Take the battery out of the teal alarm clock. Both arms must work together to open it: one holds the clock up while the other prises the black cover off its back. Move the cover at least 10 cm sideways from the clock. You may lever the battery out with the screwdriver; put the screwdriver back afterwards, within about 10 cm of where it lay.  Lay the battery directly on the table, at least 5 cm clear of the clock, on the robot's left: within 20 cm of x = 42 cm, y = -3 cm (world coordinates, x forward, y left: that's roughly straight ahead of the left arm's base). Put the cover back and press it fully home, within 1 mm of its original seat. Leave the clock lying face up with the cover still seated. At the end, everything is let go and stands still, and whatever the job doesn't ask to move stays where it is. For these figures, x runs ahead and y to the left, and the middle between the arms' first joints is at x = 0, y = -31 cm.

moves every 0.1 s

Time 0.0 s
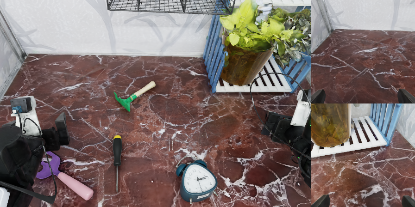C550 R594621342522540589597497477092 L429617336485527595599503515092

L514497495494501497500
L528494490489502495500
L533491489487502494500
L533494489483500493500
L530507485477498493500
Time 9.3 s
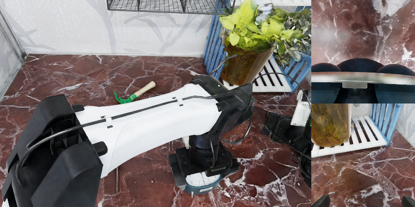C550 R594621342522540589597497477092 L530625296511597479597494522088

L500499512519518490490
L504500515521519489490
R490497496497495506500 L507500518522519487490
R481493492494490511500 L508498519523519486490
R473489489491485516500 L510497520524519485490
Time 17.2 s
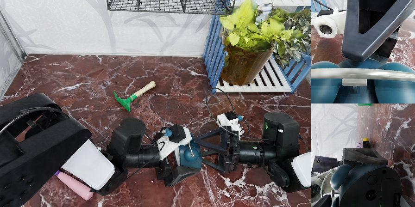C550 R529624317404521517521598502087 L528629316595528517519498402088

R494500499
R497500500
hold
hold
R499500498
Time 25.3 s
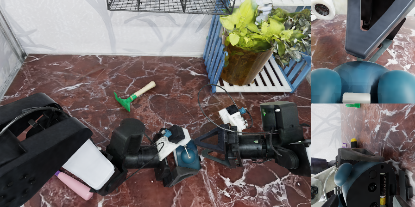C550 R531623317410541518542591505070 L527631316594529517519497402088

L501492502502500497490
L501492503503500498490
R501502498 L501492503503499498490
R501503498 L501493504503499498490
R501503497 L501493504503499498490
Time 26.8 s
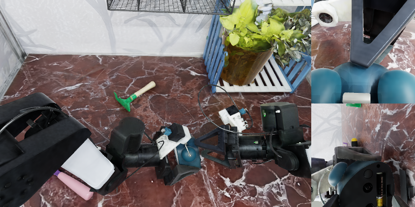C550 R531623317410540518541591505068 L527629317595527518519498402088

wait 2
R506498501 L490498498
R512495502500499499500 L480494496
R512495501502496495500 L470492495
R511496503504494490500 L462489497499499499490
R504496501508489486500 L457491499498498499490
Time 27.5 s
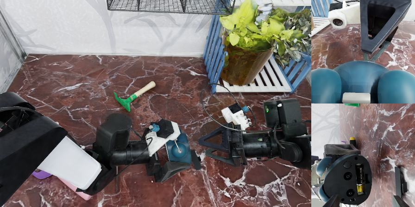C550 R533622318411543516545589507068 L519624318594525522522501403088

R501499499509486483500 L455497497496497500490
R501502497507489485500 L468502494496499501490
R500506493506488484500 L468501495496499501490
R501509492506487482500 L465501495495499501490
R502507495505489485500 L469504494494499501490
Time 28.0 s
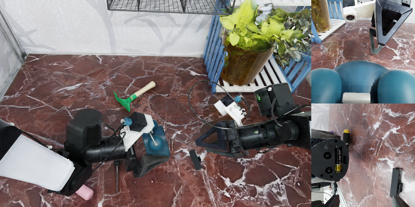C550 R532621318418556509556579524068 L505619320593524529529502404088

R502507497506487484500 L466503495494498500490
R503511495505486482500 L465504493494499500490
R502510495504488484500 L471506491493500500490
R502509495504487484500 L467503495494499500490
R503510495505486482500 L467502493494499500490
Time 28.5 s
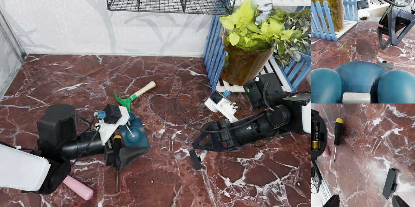C550 R532622318427568502564567539068 L493615323591522535536502407088

R503509496503488485500 L472506491493500500490
R503509496504486484500 L469505492493499499490
R504509495504485483500 L467506491492499498490
R504508496503487485500 L472508490492500498490
R504508495504486485500 L470505491493499498490
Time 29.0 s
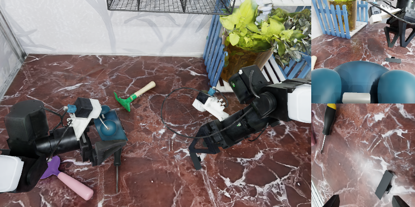C550 R530623318438578497565554553068 L480611325588521543543502410088

R506508494503486484500 L474505490493500498490
R505507496503487485500 L475505490492501497490
R504507496503485484506 L484508490492501497490
R505508495504483482506 L496511488492504498490
R505509495504480480507 L502511488493504498490
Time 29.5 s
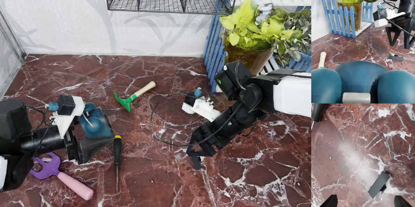C550 R529625318452588494562538568074 L472610326587520545546501411088

R506509494504479479500 L502510489493504498490
R507509495504479479500 L501509490494503498490
R509509494504478478500 L501509490494503498490
R509508494504478478500 L501509492494503498490
R510508494503477478500 L500508494495502499490
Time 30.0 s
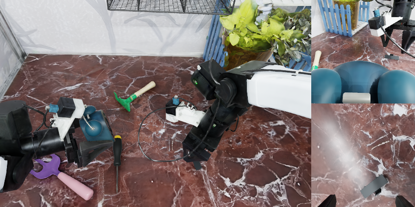C550 R527627318471596492550522584076 L472611324588521543544498410088

R510508495503477478500 L499506497497501499490
R511508495503477478500 L499505498
R511507495502477478500 L500504499
R512507495502477478500 L500502500
R511506496502477478500
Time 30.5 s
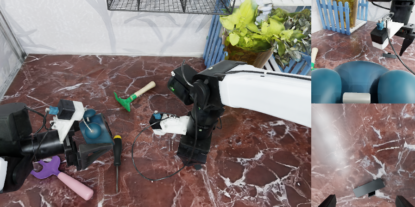C550 R526630318496600495526506596076 L472612323589521541543495410088

R512506496502477478500
R512505496501476478500
R512505496501476478500
R512505497501476477500
R512505497501476477500
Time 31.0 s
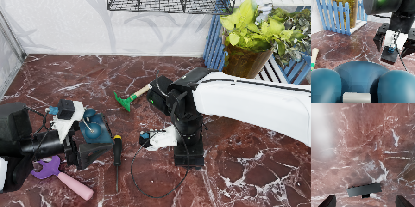C550 R525632317516599502499498600076 L472612323589521541543496410088

R512504497501476477500
R512503498500476477500
R513501498500483481500
R513499499499489486500
R515497498498494489500
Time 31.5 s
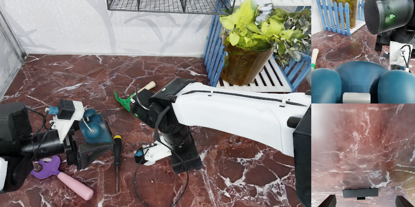C550 R525634317529595510478496597076 L472612323589521541543496410088

R514497498498496491500
R513497497497497492500
R512498497497498492500
R510498497497499493500
R508499497498499495500
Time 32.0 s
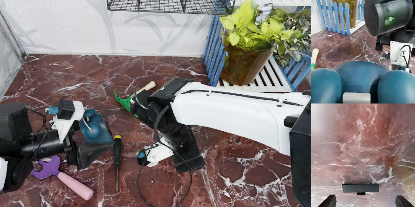C550 R527634317534594510475499597076 L472612323589521541543496410088

R506500497498500497500
R503500498
hold
hold
hold
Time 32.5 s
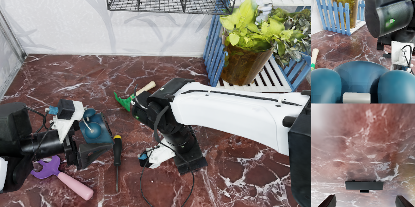C550 R528633316536593509475501597076 L472612323589521541543496410088

hold
R500506500
R501511499501500502500
R502514499
R501512499
R499507502501499503500
R500506504502500503500
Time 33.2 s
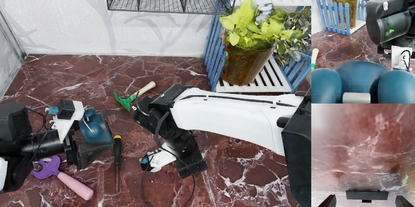C550 R529637316536593509474501597076 L472612323589521541543496410088

R502507503
R503508502
R502508503
R502506503
R501504503
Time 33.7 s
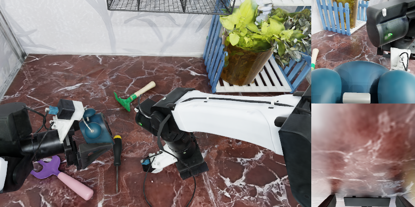C550 R530639316536593509474501597076 L472612323589521541543496410088

R501504502
R501504501
R501504501
R501504501
R501504501
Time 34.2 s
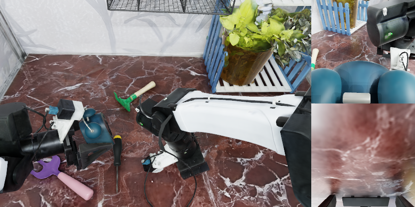C550 R530639316536593510473500596076 L472612323589521541543496410088

R500504501
R500503501
R500503501
R500503501
R500503501
R500503501
R500503501
R500503501
R501503501
R501503501500501501495
R501503501500501501495
R500503501500500501495
R500503500500500501495
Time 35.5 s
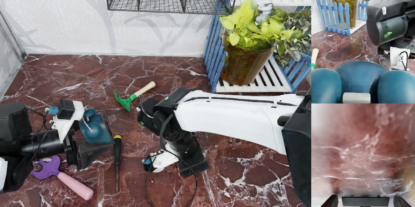C550 R530639317536593510473500596070 L472612323589521541543496410087

R500503500500500501495
R499503500500501501495
R499503501500501501495
R499503501500501501495
R498503501500500500495
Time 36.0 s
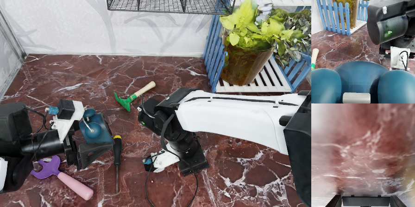C550 R531639317535593510474500596061 L472612323589521541543496410087

R498503500500500500495
R498503501500500500495
R498503500500500500495
R498503500500500500495
R498503500500500500495
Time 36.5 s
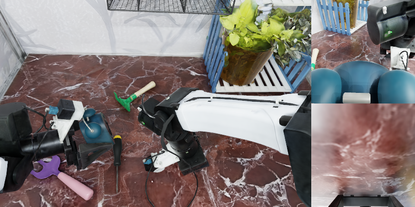C550 R531639317535593510474500596057 L472612323589521541543496410087

R498503500500500500495
R498497500500500500508
R498491500
R498485500
R498479500
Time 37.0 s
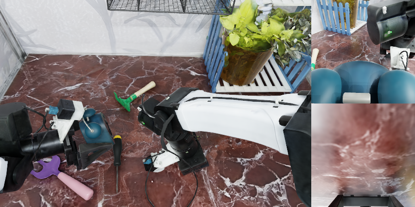C550 R530639317535593510474499596057 L472612323589521541543496410087

R498479500
R500481499
R503483497
R504484496
R503484496
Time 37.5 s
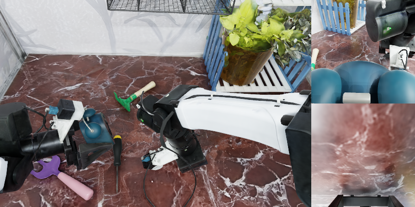C550 R530638317534593510474499596057 L472612323589521541543496410087

R503485497
R503486497
R502488497
R502491498
R500492500
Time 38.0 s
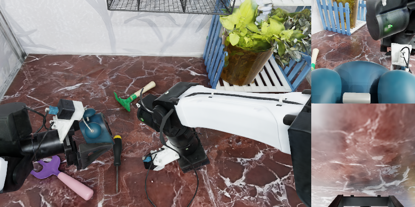C550 R531636316537593508474502596057 L472612323589521541543496410087

R499493501
R498495502
R498497501
hold
hold
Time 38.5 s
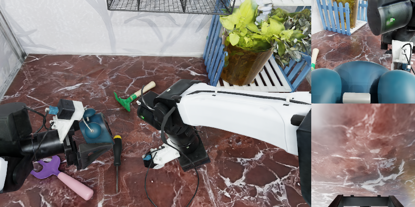C550 R530634317535593509474500596057 L472612323589521541543496410087

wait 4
R498499501501503505500 L492504513499501501490
R497496502502506510500 L484507525499502502490
R496493502502508514500 L477510535499503502490
R497495501501507511500 L483507523500504502490
R496498502501508511500 L486510517500506501490
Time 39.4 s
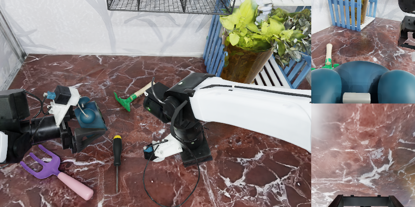C550 R530630318526596510480495598057 L465615335587525542545496411087

R495501500501508512500 L487513516499507501490
R495500499501509514500 L482516524499507500490
R496499501501507512500 L486512516499506500490
R492496503502508515500 L487513513499506499490
R491496503502510518500 L488515513499507499490
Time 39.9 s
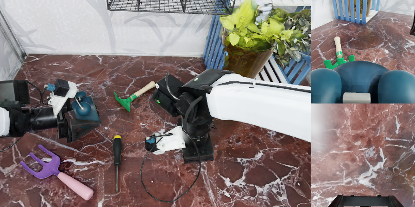C550 R529628317513599510490491599057 L459621345588529539542496409087

R492499501501509516500 L489513513499507498490
R490496504502510519500 L488514512499506498490
R487496505502510521500 L490513509498506498490
R487495504502511525500 L494510506497505503490
R486493506503512527500 L498508500495504507490
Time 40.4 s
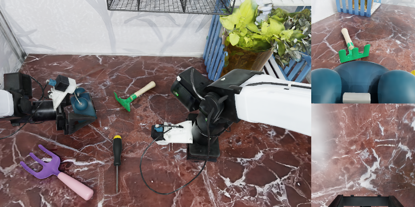C550 R529626317493599512506488599057 L454627353588533535538497408087

R483492507503512528500 L502505494493503511490
R481492508503511529500 L504506494491502515490
R480492509503509530500 L505505494491502517490
R480491509504509531500 L506503494491502518490
R479490510504507532500 L505500495492502519490
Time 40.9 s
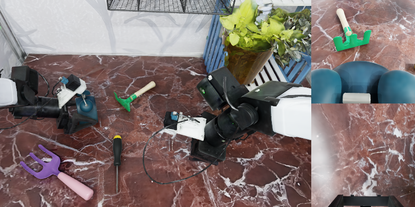C550 R527624317466592517524491597057 L455632353580553529537495407087

R478488511505507533500 L503497496493501519490
R477487513505505533500 L503495496493501519490
R477485513506504533500 L503494496493501519490
R477483513507502534500 L501493496495501514490
R478482513507501534500 L500492495497500508490
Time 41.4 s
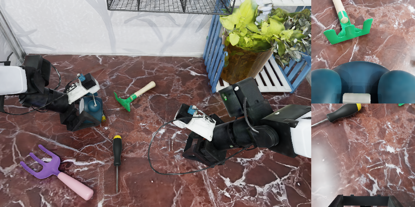C550 R524623319439576523534499594057 L456633353567571523537496407087

R478481513508499535500 L498491494498500504490
R478479513509498535500 L499491495
R478479512510495535500 L500491495
R479481511511494534500 L500491496
R481485510511491533500 L501491497
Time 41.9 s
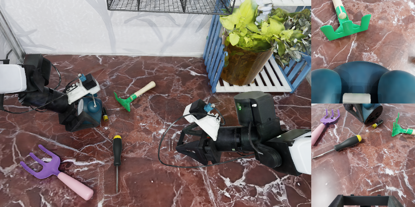C550 R519621322416548527534507594057 L456633352564573522537495407087

R482486507512489532500 L501492499
R484484507514488530500 L501494501
R485483504515487528500 L501497502
R489482502515489523500 L501499501
R493482499513492516500
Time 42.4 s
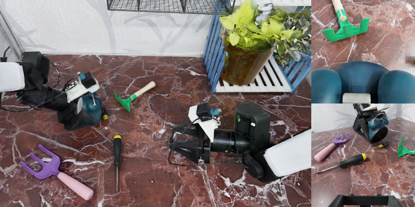C550 R514623324405522521523509597057 L456631352564573522537496407087

R497481498511494511500
R498484499509496507500
R500492499506497505500
R500496499504498503500
R500498500504499503500
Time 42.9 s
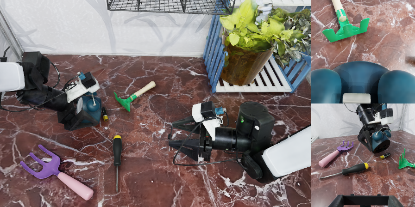C550 R513618324402513518518504598057 L456631352564573522537496407087

R500500500503500502500
hold
hold
hold
R501502499
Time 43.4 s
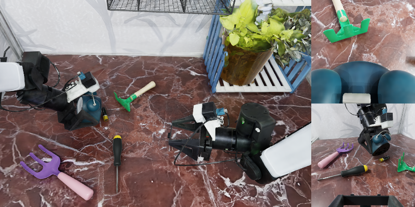C550 R513617324402510518518501598057 L456631352564573523537496407087

R501503499
R501503499
R501503499
R501503499
R500502500
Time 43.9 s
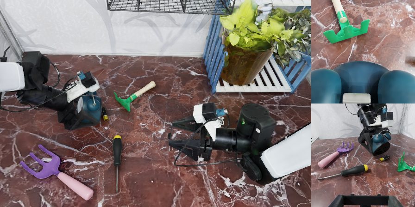C550 R513618324402510518518501598057 L456631352565573523537496407087

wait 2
L495492497
L490483495
L503476488500504496490
L516471484502507492490
L517476488502506492490
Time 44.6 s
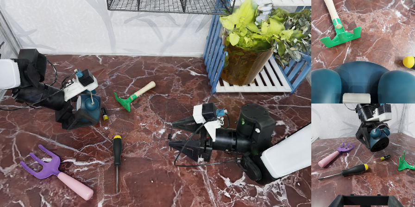C550 R513618324402511518518502598057 L457626349568570521533496406087

L525481484502508490490
L534487479500510489490
L537490477499511489490
L540488478501511488490
L539486479502511487490
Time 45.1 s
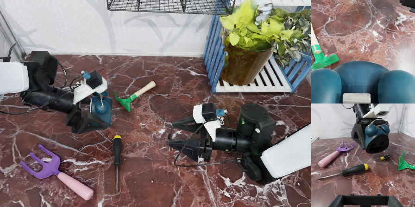C550 R513618324402511518518502598057 L469622342578561513521493403087

L535486481502510487490
L538487482502511486490
L539488482502511486490
L537489482502510487490
L538489481502511486490
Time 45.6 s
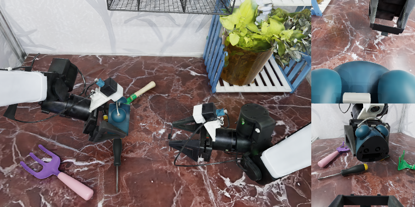C550 R513618324402511518518502598057 L484619335588548502506493400087

L537489482501510486490
L535490484501509487490
L524492489500506490490
L520494492500505491490
L517496494500505492490
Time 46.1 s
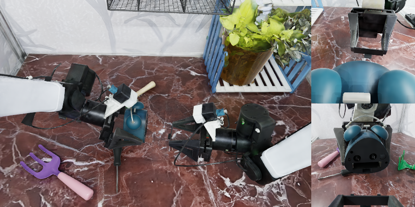C550 R513618324402511518518502598057 L495617329593537493494496400087

L517498492499505493490
L516500492498505494490
L514503492497504495490
L511505494497503496490
L509507494496502497490
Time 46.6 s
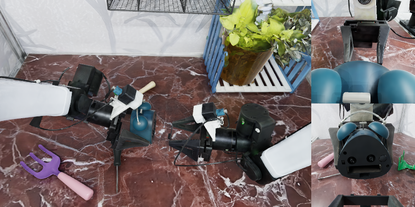C550 R513618324402511518518502598057 L500614327595530489489499401087

L509508494496502497490
L510508495496503497490
L508508496496502498490
L506508498496501498490
L503509499496501499490
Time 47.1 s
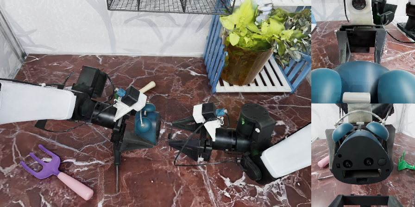C550 R513618324402511518518502598057 L503614326595527487486500401087

L502510499496500500490
L501510499496500500490
L501510499496500501490
L501509498496500501490
L501506498497500501490
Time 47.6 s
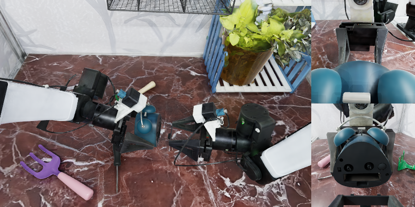C550 R513618324402511518518502598057 L503616326595527486486497401087

L500503499
L500501500
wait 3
R497499499499498500500
R494498498499497499500
R493498498498496499500
R492498496498496499500
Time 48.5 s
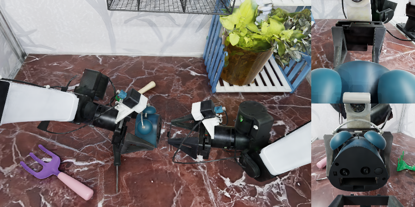C550 R512618326402511518518503598057 L503616325595527486486496401087

R490497493498495499500
R490496493499494499500
R492496494499495500500
R496495495500496500500
R498496494500497500500
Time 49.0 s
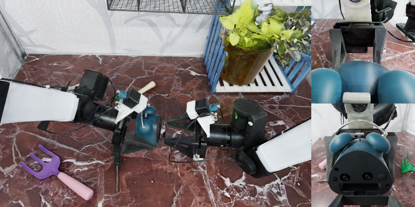C550 R510618325402513515515505599057 L503616325595527486486496401087

R498497494
R498495494501497501500
R498495494501497501500
R498495495
R499495497
